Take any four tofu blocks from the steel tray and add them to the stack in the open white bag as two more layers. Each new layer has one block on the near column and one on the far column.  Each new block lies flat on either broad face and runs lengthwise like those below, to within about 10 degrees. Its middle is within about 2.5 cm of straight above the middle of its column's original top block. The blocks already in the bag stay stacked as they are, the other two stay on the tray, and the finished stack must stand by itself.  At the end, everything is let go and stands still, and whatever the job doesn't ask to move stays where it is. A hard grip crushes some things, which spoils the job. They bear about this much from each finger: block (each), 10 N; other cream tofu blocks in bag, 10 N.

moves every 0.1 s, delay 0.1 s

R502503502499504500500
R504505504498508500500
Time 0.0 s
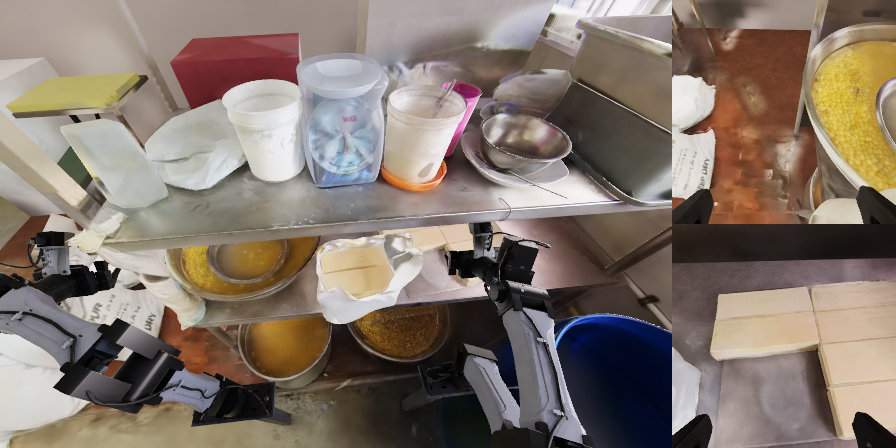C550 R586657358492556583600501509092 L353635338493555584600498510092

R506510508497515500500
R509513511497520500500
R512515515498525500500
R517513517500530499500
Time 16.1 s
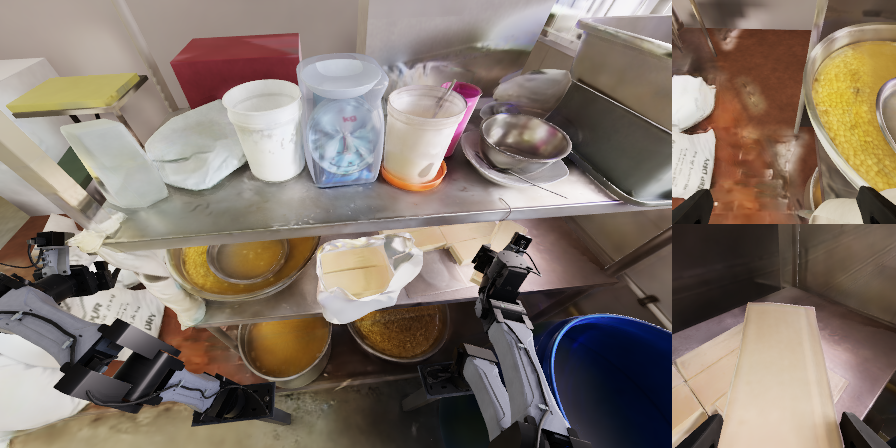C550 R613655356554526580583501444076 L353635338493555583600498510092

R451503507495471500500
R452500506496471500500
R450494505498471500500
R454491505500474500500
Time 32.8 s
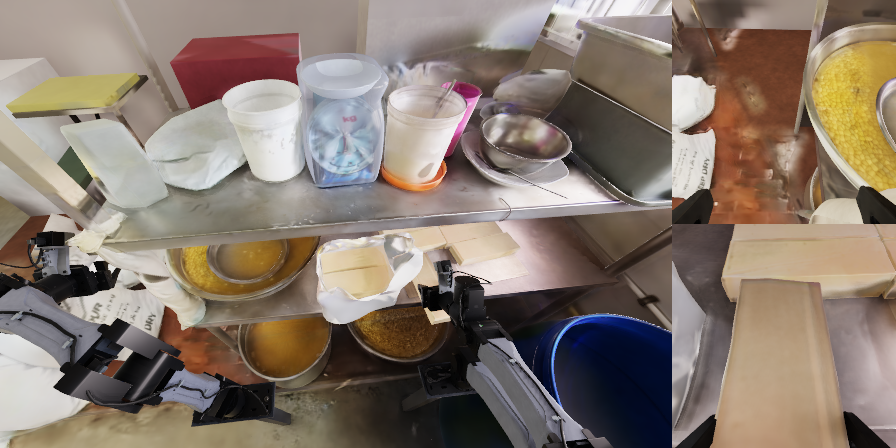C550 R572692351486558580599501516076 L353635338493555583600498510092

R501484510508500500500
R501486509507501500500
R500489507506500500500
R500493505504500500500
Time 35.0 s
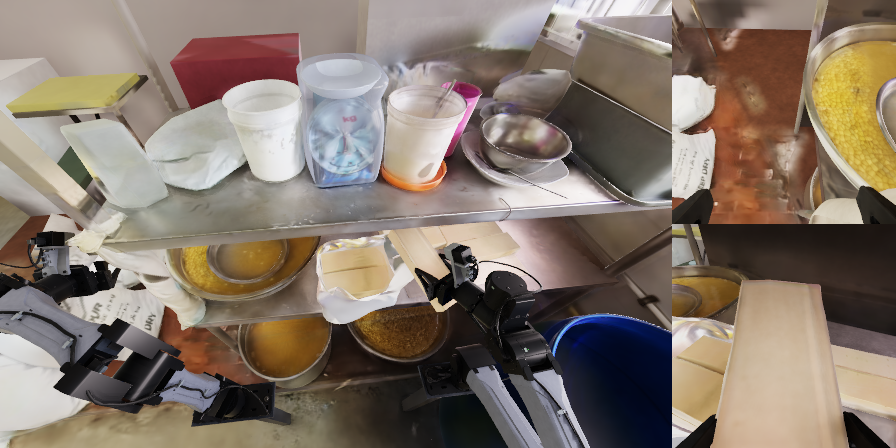C550 R554644341448524582585500553076 L353635338493555583600498510092

R449509499497471497500
R449508501500472498500
R462501499503478499500
R463502500504479499500
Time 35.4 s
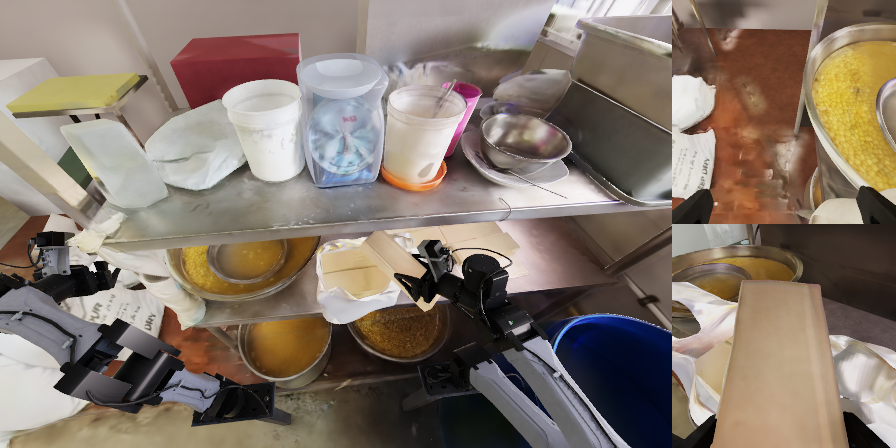C550 R540649342430533564568504573076 L353635338493555583600498510092

R462505501505479499500
R466505500504481499500
R464510500503479498500
R464512501502478498500
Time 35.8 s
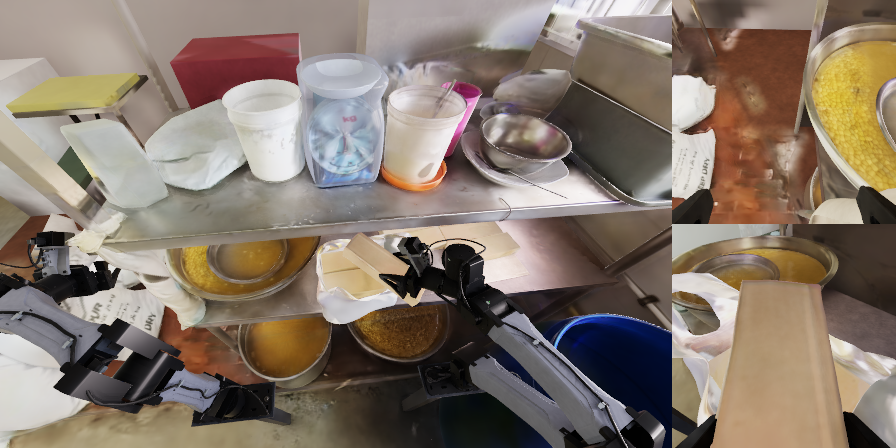C550 R530653344422535551556504583076 L353635338493555583600498510092

R469508500503481499500
R469508500502480498500
R470506501503480498500
R469505505503478498500
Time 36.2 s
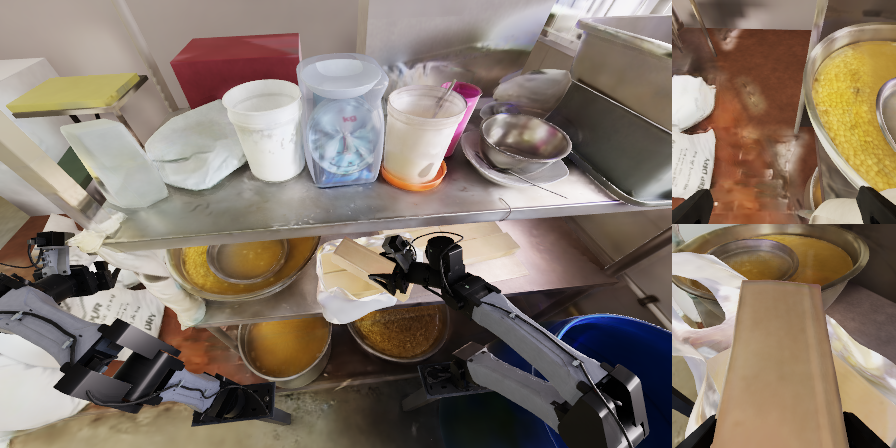C550 R523657348418539542546504588076 L353635338493555583600498510092

R471506506502478498500
R480504498501482499500
R486501496501483500500
R490500495500483501500
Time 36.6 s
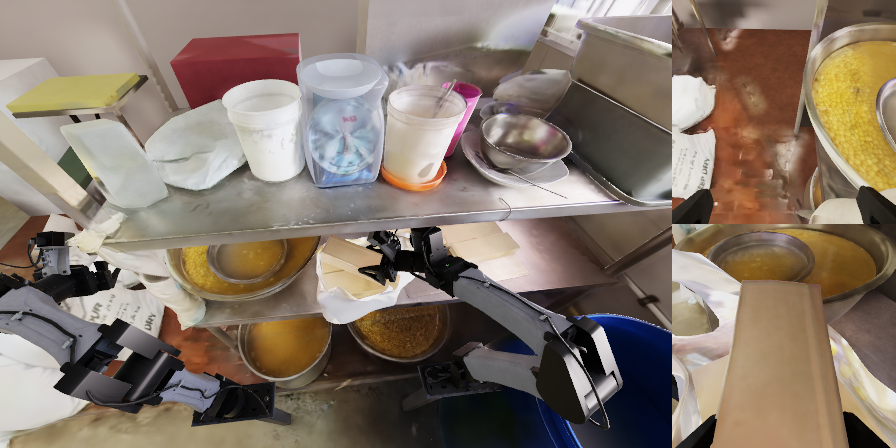C550 R516659354415541532536501593076 L353635338493555583600498510092

R492502496498484501500
R495506495497486500500
R497509492495487499500
R497510489494487499500
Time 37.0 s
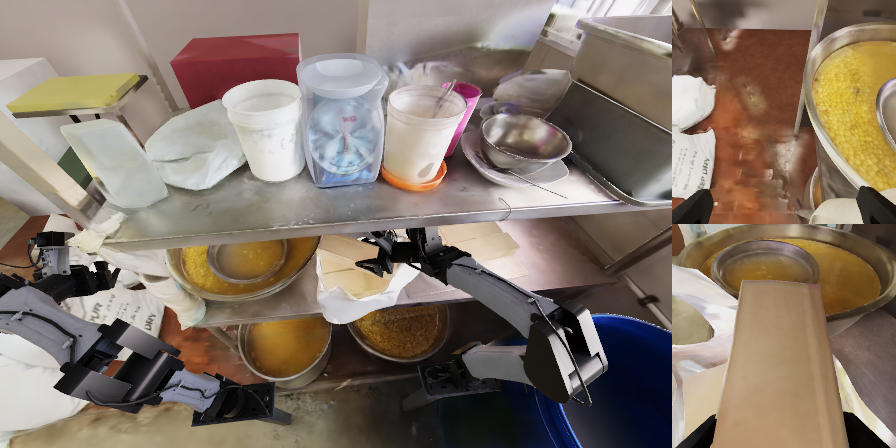C550 R513657359412539528528496596076 L353635338493555583600498510092

R497511487493487499500
R498513485491488499500
R498515484490488499500
R499516484489488499500
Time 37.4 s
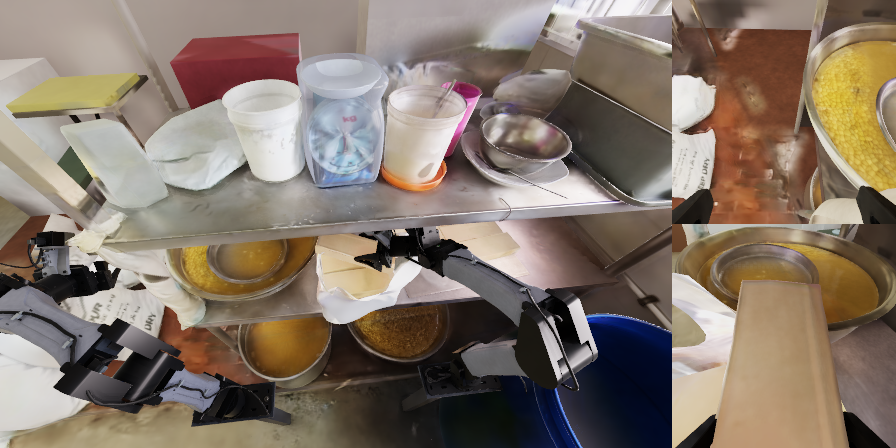C550 R512656362411538525524492597076 L353635338493555583600498510092

R500516482488489499500
R500515479488490499500
R500514476488491499500
R500514475488491499500
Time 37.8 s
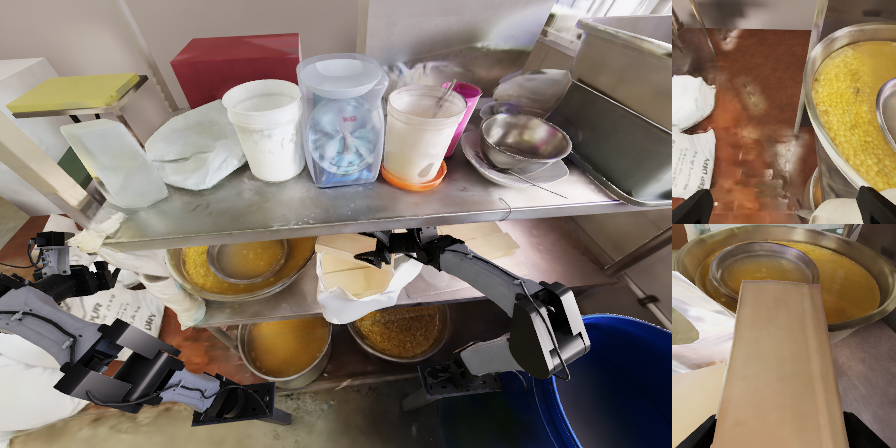C550 R512656364411538524522492597076 L353635338493555583600498510092

R500514475488491500500
R500513476488491500500
R500513477488492500500
R500512481489494500500
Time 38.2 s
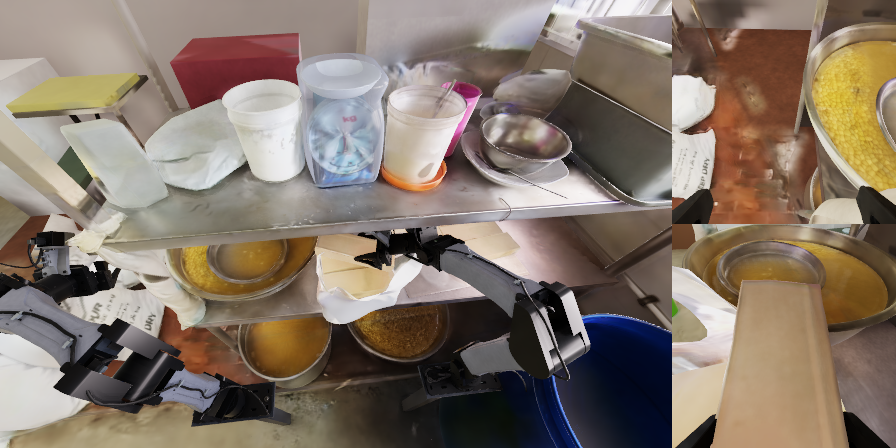C550 R512657362410539519518494598076 L353635338493555583600498510092

R501511485491496499500
R501509488492497499500
R501509492494499499500
R501506495496500499500
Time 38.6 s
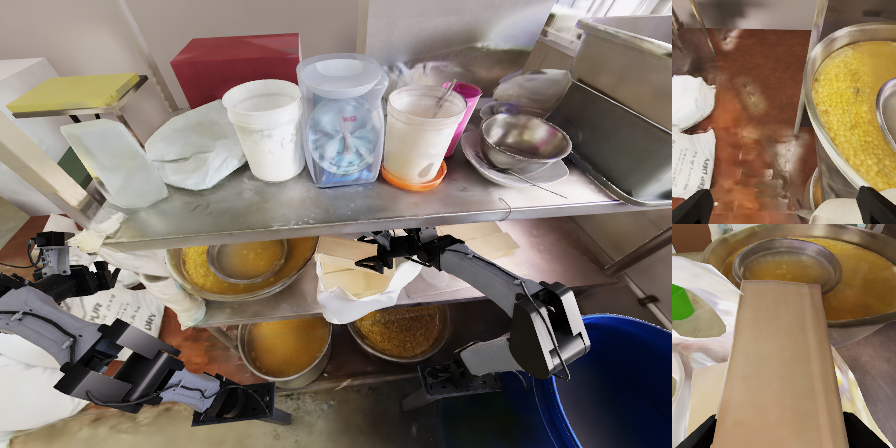C550 R512658359409540514515499599076 L353635338493555583600498510092

R501505497
R501504498
R501503499
R501503499
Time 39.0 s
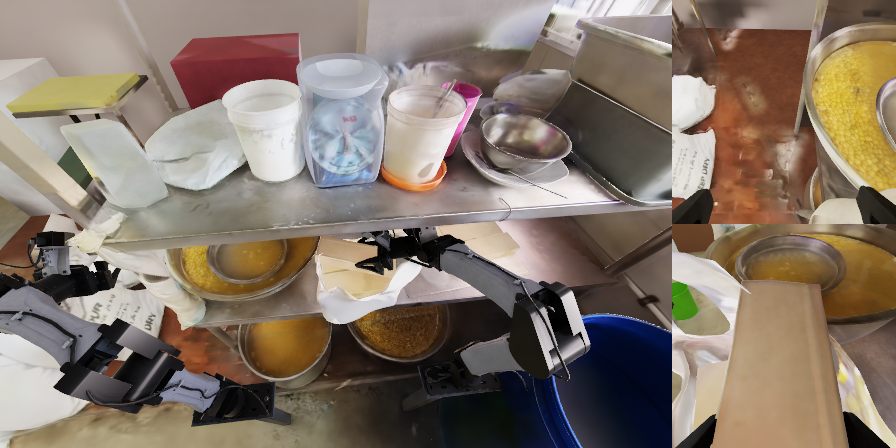C550 R512659358409540513514501599076 L353635338493555583600498510092

R501503499
R500503499
R500503499
R500503499
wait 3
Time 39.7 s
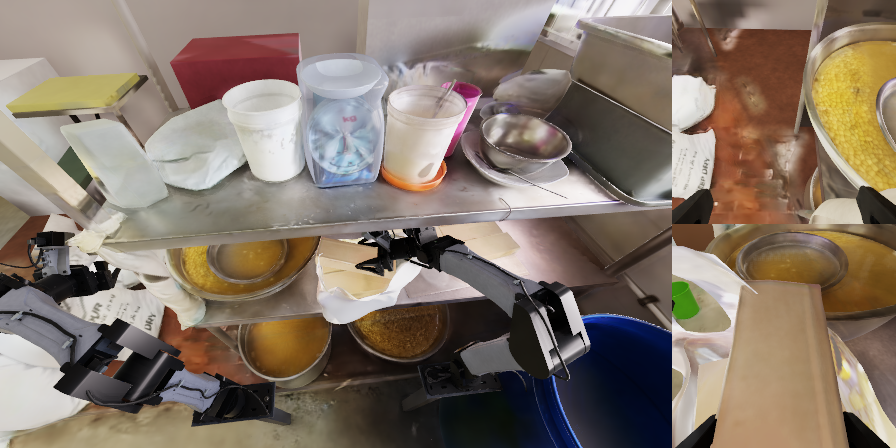C550 R512660358410541513514502599076 L353635338493555583600498510092

hold
hold
hold
R501499501
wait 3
R500498501
R500505501500500498500
R501513501500500496500
R501519501499500493500
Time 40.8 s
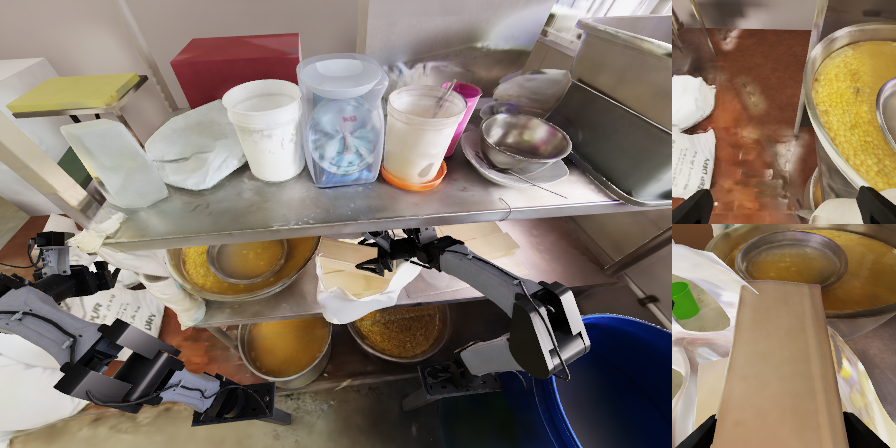C550 R512660358410542513515502599076 L353635338493555583600498510092

R501526501498500491500
R501530500498499490500
R500532498497498490500
R499530496497498492500
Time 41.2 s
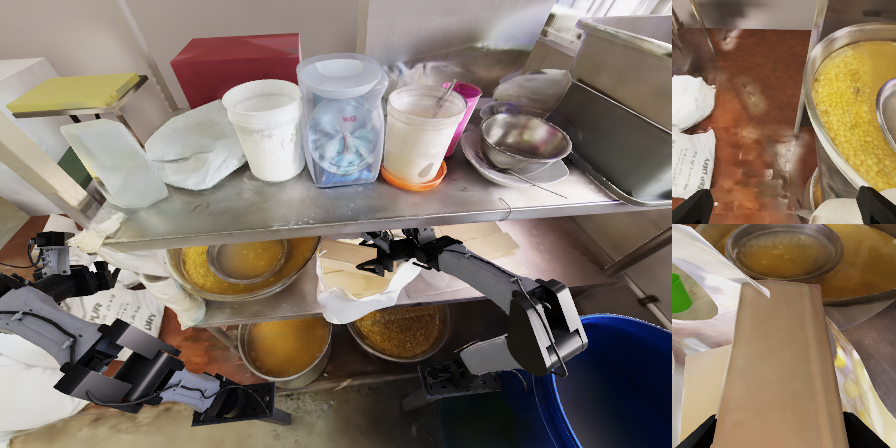C550 R513664359412546515517501598076 L353635338493555583600498510092

R498528494498497494500
R498522494498497496500
R497516496499497497500
R497516496498497497516
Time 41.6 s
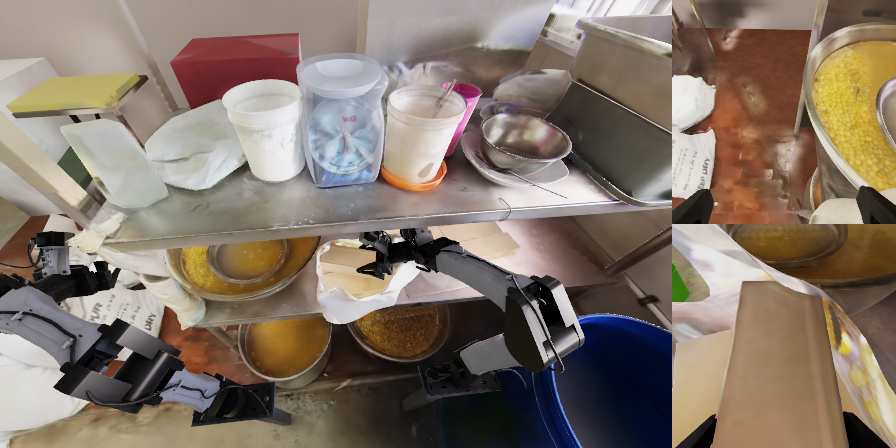C550 R514668359414549515517500598076 L353635338493555583600498510092

R497515496498497497516
R499519495496498496510
R501524493493499494500
R502525493492500493500
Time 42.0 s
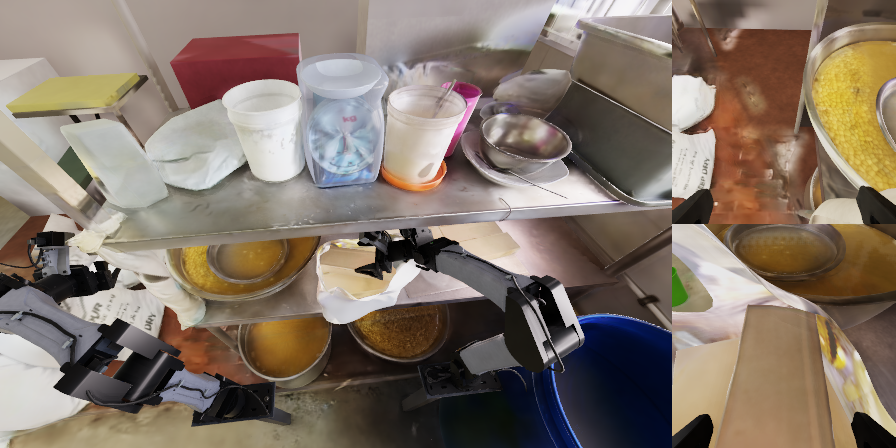C550 R512665360412545515515496599091 L353635338493555583600498510092

R503524493492500493500
R509511488501502493500
R515496483510504494500
R527494478516507494500
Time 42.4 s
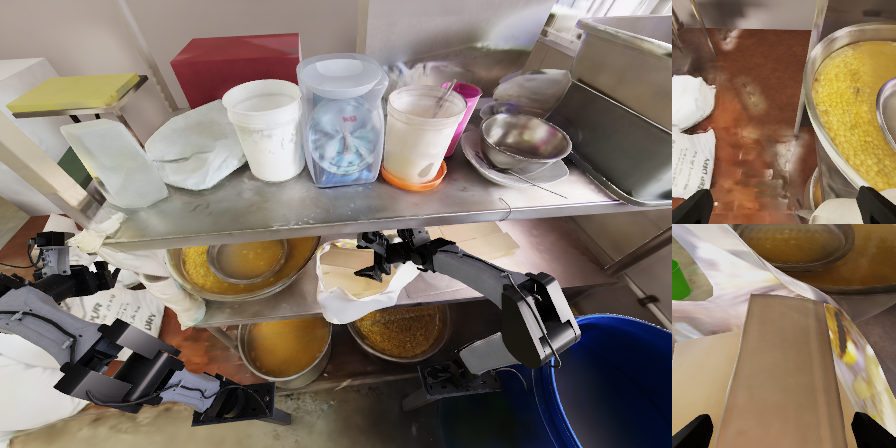C550 R513669358414549515514494599091 L353635338493555583600498510092

R537494476520509495500
R534497481517508497500
R537501486514511495500
R541500494514515494500
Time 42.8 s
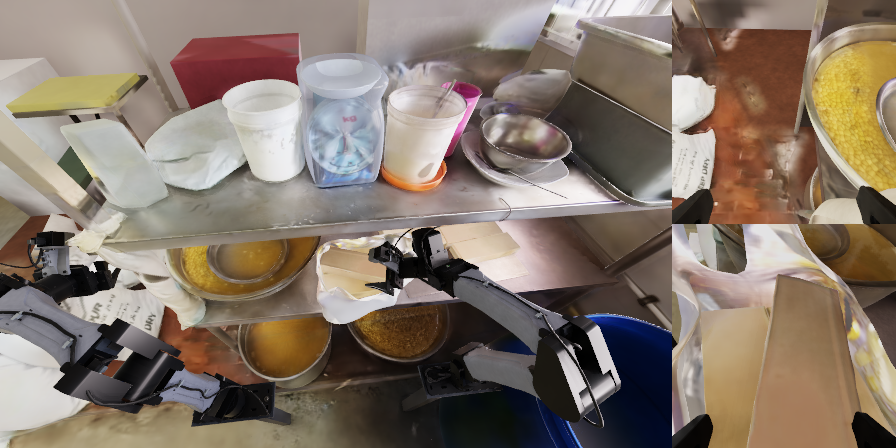C550 R521668350416548526518479596092 L353635338493555583600498510092

R541500496513516494500
R537499502509515494500
R532501508503514494500
R524506517498514494500
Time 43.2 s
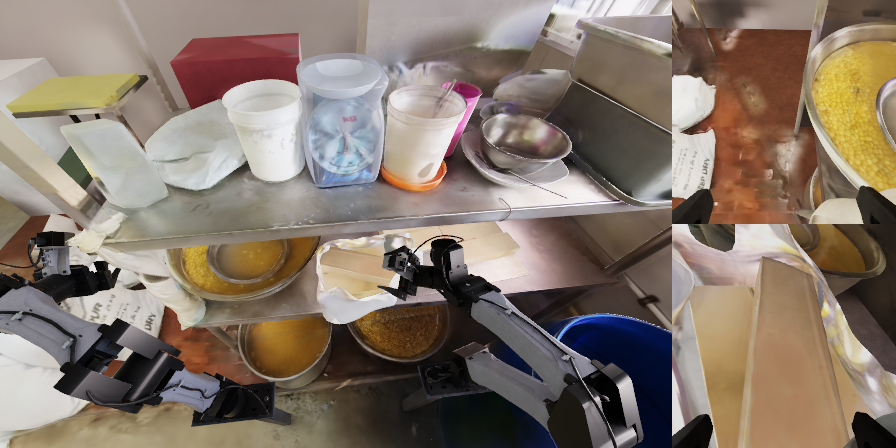C550 R531666349423546544529465589092 L353635338493555583600498510092

R517506523496514494500
R513503529497514496500
R513498534499515497500
R514493536501516499500
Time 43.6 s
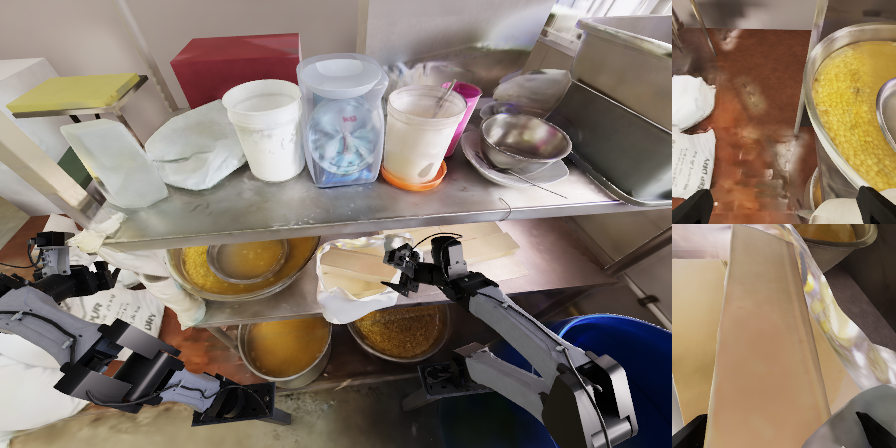C550 R534670354428552546533468589092 L353635338493555583600498510092

R515489541504518499500
R516487547506517500500
R517484550507517500500
R517484552508515500500
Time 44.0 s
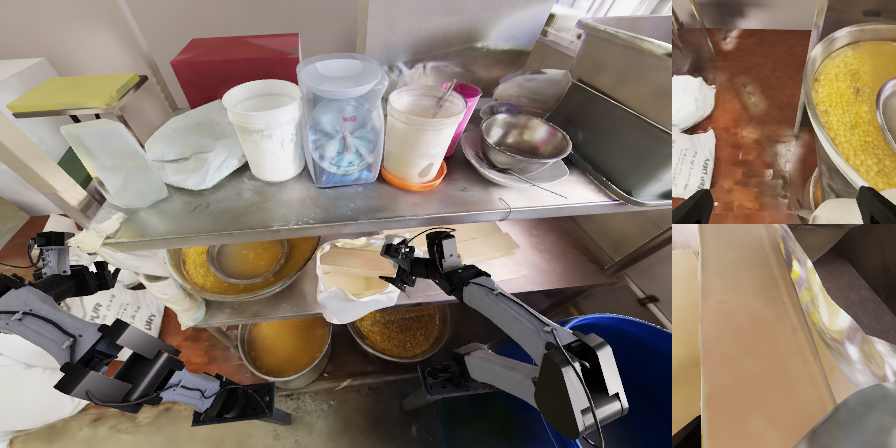C550 R534672359431555547538471588092 L353635338493555583600498510092

R518484553508513499500
R518483544509512499500
R518483536509512499500
R519483518510511499500
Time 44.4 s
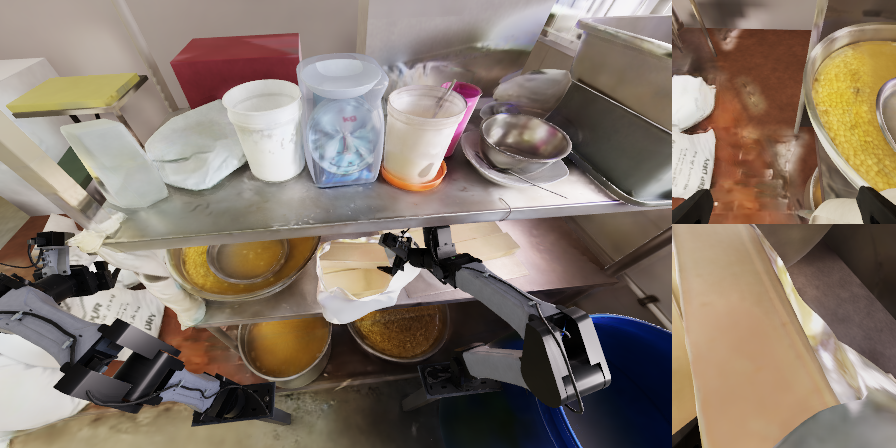C550 R534672367432555548540473588093 L353635338493555583600498510092

R519483506510511499500
R523478493507515502500
R526474481504519506500
R522477483502517507500
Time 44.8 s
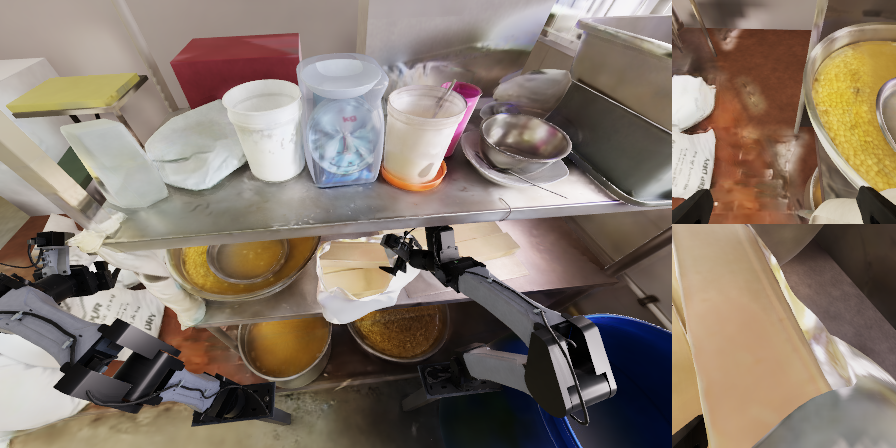C550 R536670365434553554544469584092 L353635338493555583600498510092

R520485481497517509500
R519496481492516510500
R519499479491516510500
R517496481493515509500
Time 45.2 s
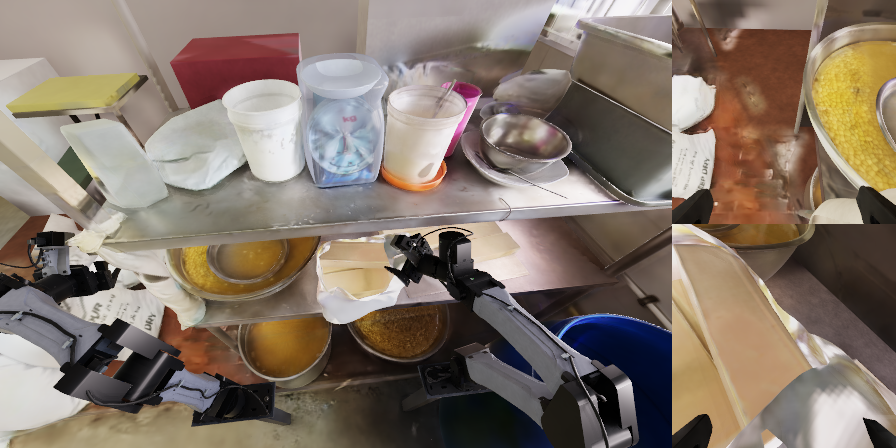C550 R540662358437545563556472578092 L353635338493555583600498510092

R515499488494512507500
R514502491493512506500
R513504492493511506500
R513502491494511506500
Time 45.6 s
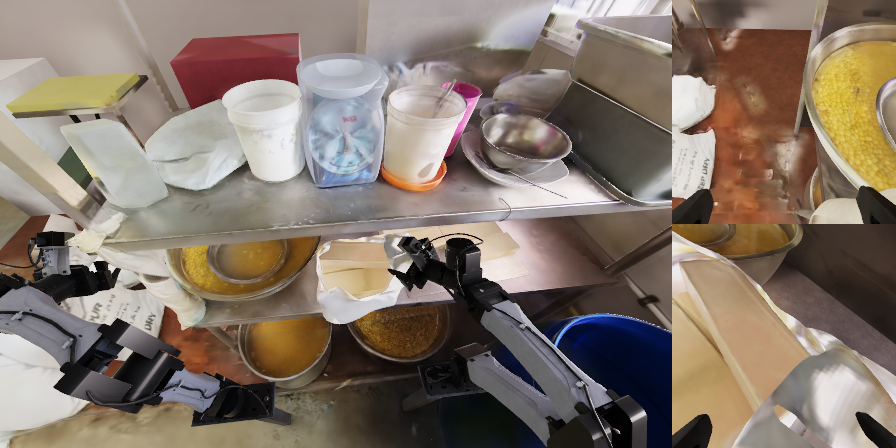C550 R542660355438544565563477574092 L353635338493555583600498510092

R513500491495511506500
R513500491495511506500
R513501491495510506500
R512502492495509506500
